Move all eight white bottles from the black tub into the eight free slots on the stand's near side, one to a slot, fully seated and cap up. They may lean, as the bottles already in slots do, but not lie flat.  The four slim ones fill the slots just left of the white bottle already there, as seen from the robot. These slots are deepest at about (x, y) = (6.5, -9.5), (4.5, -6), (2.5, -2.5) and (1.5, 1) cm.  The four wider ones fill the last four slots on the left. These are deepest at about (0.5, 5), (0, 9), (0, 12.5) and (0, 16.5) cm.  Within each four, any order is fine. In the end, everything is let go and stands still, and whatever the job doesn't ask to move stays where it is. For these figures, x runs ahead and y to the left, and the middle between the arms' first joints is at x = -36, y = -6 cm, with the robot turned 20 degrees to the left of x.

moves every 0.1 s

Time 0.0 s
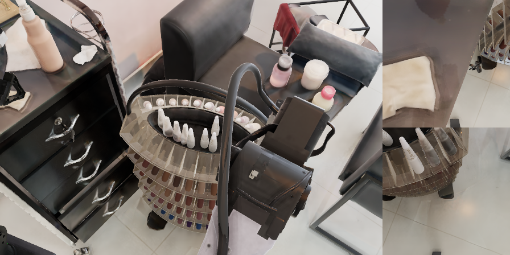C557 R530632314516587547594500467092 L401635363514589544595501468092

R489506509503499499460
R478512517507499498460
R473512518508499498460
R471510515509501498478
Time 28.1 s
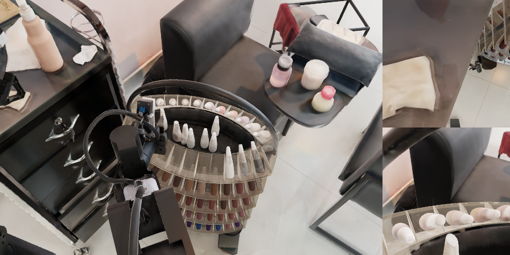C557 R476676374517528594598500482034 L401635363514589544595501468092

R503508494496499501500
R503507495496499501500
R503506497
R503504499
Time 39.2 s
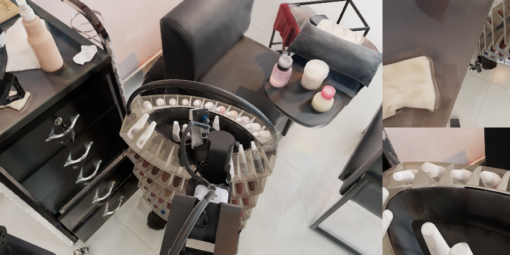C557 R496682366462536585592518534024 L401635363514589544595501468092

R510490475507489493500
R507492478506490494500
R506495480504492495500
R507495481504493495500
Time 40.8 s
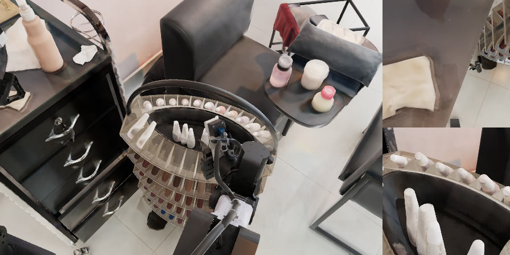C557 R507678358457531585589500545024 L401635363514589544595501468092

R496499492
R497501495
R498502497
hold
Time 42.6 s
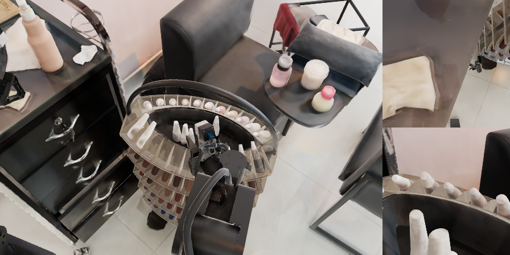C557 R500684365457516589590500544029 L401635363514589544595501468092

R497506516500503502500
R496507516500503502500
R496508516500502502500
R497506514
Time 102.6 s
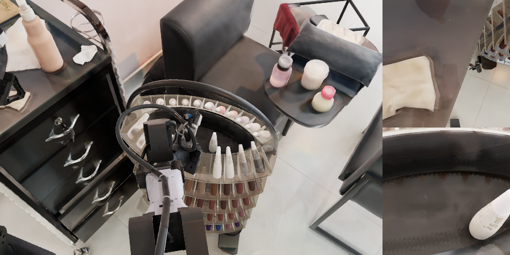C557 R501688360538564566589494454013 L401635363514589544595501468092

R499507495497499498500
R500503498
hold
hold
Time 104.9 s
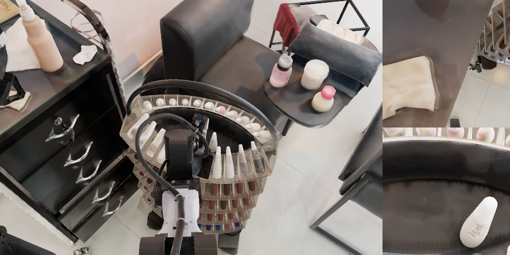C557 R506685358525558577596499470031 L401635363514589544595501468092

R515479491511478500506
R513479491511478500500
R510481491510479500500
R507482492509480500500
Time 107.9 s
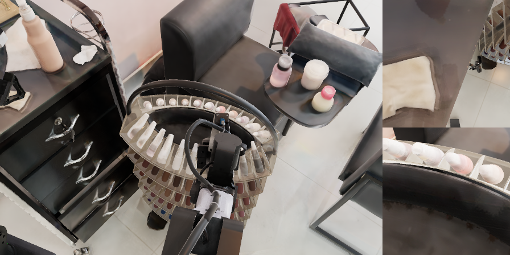C557 R516687364502550586600502496034 L401635363514589544595501468092

R499500513
R499498512
R498497511
R498497510
R498497510
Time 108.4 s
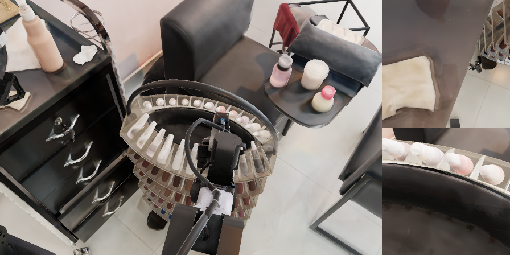C557 R516687365502550586600502496034 L401635363514589544595501468092

R499497510
R499498508
R500500504
R500500502
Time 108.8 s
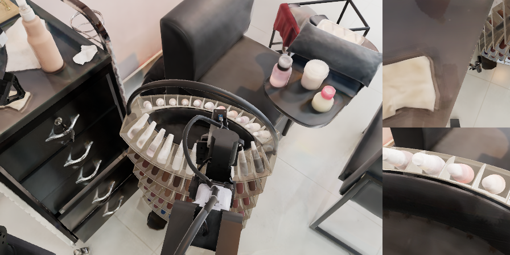C557 R515687367504549587600501496034 L401635363514589544595501468092

hold
hold
hold
R499501500499500501495
R500501500499500501495
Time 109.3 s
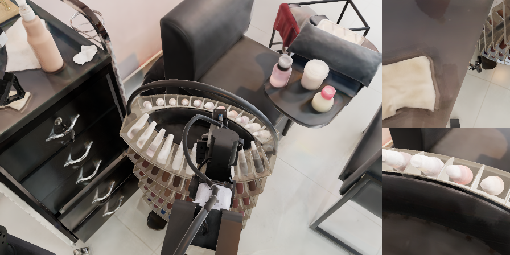C557 R515686367504549587600500495031 L401635363514589544595501468092

R499501500499500501492
R499502499499500501492
R499502499499500501492
R500501499499500500492
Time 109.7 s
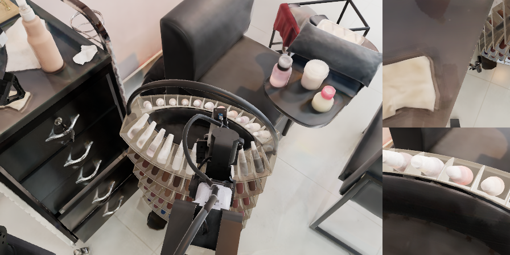C557 R515687367504550587600500495019 L401635363514589544595501468092

R500501499499500500492
R500500500500500500493
R500499500501500500494
R500499500501500500495
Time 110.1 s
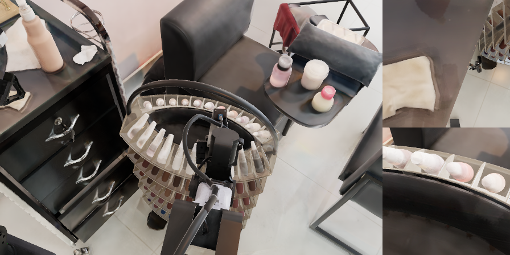C557 R515687367504550586600500495013 L401635363514589544595501468092

R500499500500500500495
R500499500500500500495
R500499500501500500506
hold
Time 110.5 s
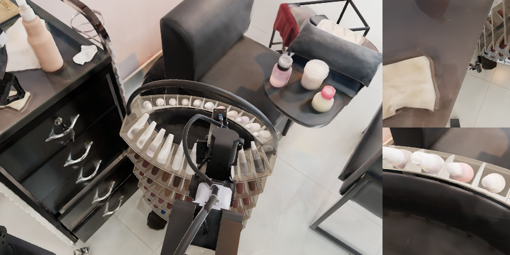C557 R515687367504550587600500495013 L401635363514589544595501468092

hold
hold
hold
R499496499503500500500
R498491499506500500500
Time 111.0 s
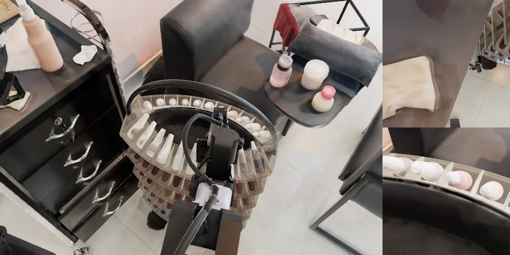C557 R516685368504547588600500495013 L401635363514589544595501468092

R497486496508501501500
R496484492509501501500
R495471490511501501500
R495460490513502501500
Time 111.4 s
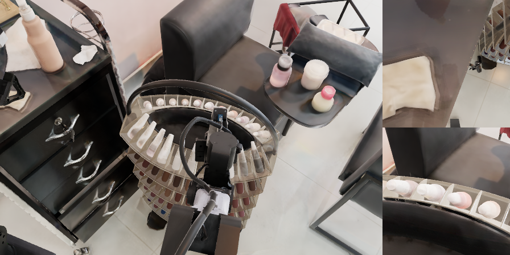C557 R515679368505537593600501495013 L401635363514589544595501468092

R494454487509502502500
R495456484504503504500
R496467484496503505500
R497472487491503504500
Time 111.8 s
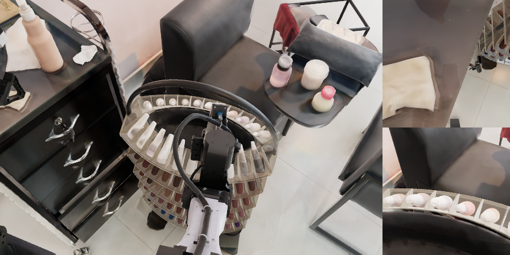C557 R512670362504540591600506493013 L401635363514589544595501468092

R498476492488502503500
R499475493488502502500
R499481494487502502500
R499486494486502502500
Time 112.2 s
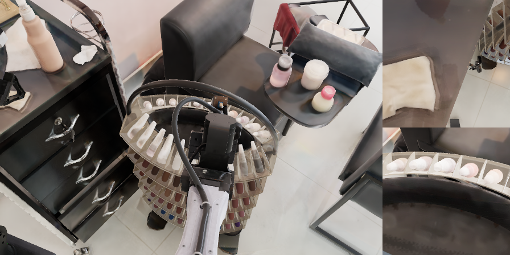C557 R511669358503560580599509490013 L401635363514589544595501468092

R499493494485502501500
R499502495483502500500
R498519494483503498500
R498529494484504496500
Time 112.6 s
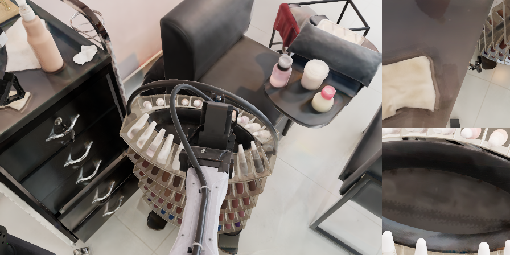C557 R509672355503576565599507487013 L401635363514589544595501468092

R500532495488505496500
R503529499491506496500
R504521499495505496500
R504519500495504497500
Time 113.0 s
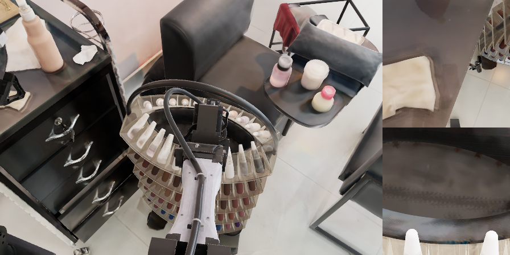C557 R508681355507581558599503483013 L401635363514589544595501468092

R504519499494504498500
R503521499493503499500
R502514500495502499500
R502508502497502499500
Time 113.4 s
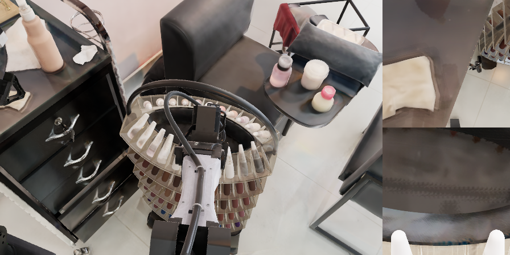C557 R509687355509585553598502481013 L401635363514589544595501468092

R503505503
R503505504498502499500
R503504505
R503503506
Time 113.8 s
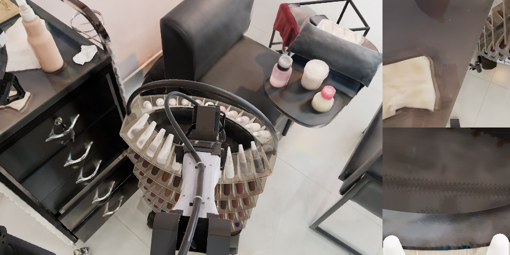C557 R509690356509586550598501480013 L401635363514589544595501468092

R502503507499501499500
R502501507
R502499505
R502498503
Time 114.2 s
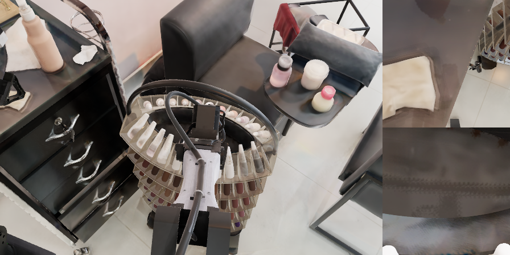C557 R509691357509587549598501479013 L401635363514589544595501468092

R502497503
R502497503
R502497503
R501498502
hold
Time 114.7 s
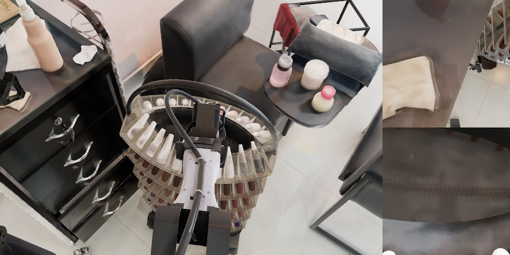C557 R509690357510586550598501479013 L401635363514589544595501468092

hold
hold
hold
R500500499500500500514
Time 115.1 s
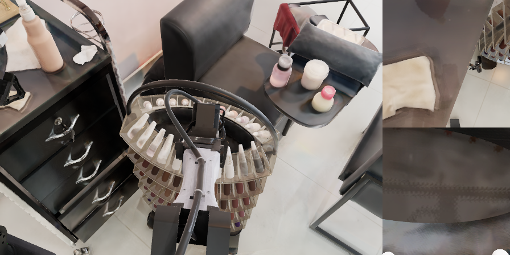C557 R510690358510586550598500479013 L401635363514589544595501468092

R500500499500500500510
hold
hold
hold
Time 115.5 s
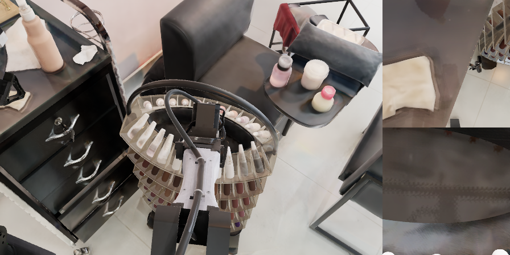C557 R510690358510586550598500479023 L401635363514589544595501468092

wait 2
R498497496500501499500
R496493493501503498500
R492487489502504497500
R490480485503505497500
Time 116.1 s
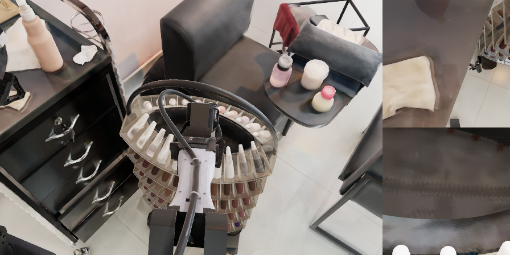C557 R508689357512586550598499478023 L401635363514589544595501468092

R487476480504506497500
R485475477505506498500
R480473474506505499500
R478470472507505499500
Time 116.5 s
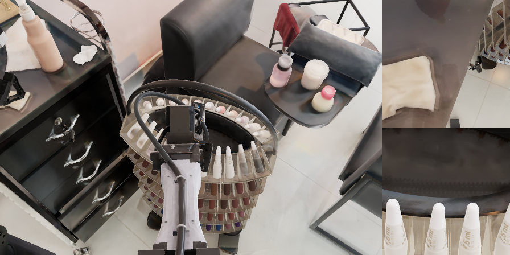C557 R500679351516582555597498475023 L401635363514589544595501468092

R476468471508505499500
R477467470508505499500
R480470472508506499500
R482472474507506498500
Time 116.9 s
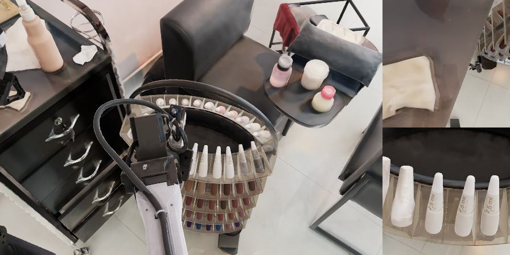C557 R489667342516578561597499475023 L401635363514589544595501468092

R485476477506506498500
R487475480507506499500
R489472486509506500500
R490470489509505500500
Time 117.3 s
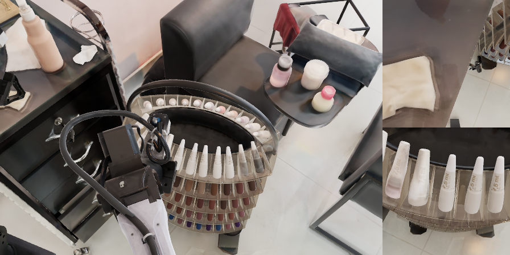C557 R482662335519575563596498474023 L401635363514589544595501468092

R496477494507505500500
R501485498506504500500
R504490500504504500500
R504492499503502500500
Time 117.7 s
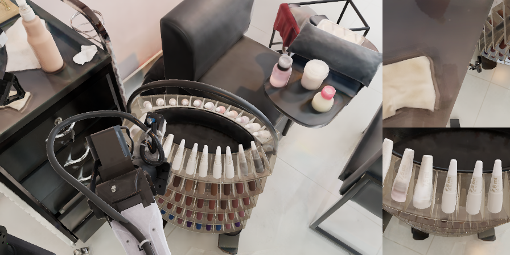C557 R481659334521573565596499471023 L401635363514589544595501468092

R503492499503502500500
R503492500503501500500
R502494500
R501496500
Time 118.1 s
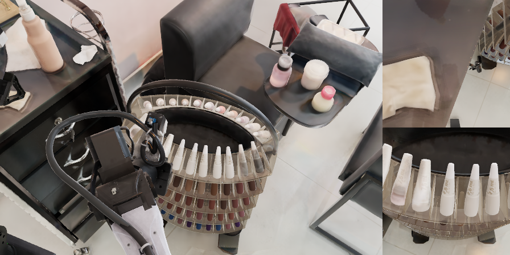C557 R482657334521572566595499470023 L401635363514589544595501468092

R501498500
hold
hold
hold
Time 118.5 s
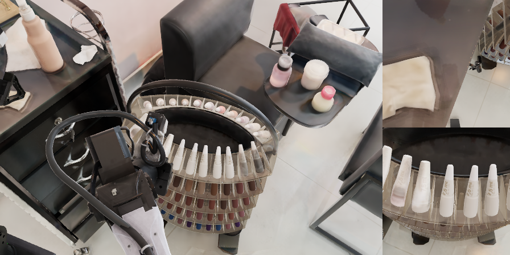C557 R482657334522571567595499470023 L401635363514589544595501468092

hold
hold
hold
hold
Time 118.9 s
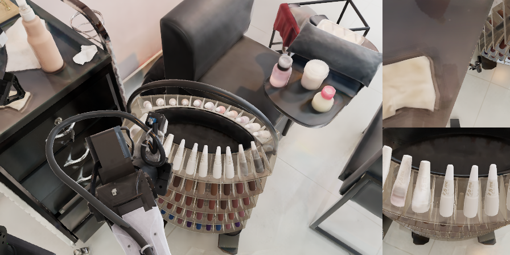C557 R482657334522571567595499470023 L401635363514589544595501468092

hold
hold
hold
hold
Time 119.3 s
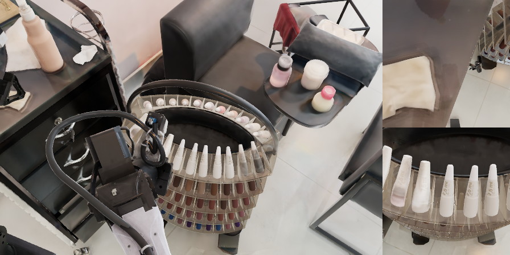C557 R482657334522571567595499470023 L401635363514589544595501468092

hold
hold
hold
hold
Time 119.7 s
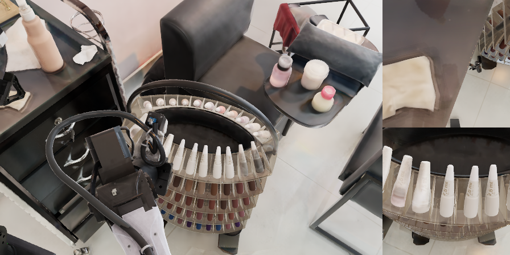C557 R482657334522571567595499470023 L401635363514589544595501468092

done
